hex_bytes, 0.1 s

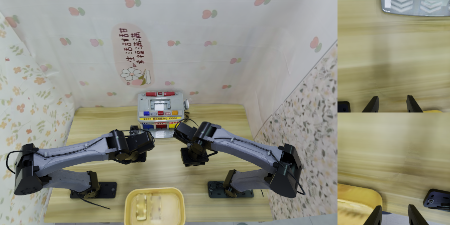R 95 780 248, -12 99 -11, 98 14 14, 35. L -130 778 283, 10 96 26, 99 -11 3, 38. Camera 898, 0 84 55, 100 0 0

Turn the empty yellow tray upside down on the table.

7327AB86E8226D481D9B06BA7D78127CD6197E7989
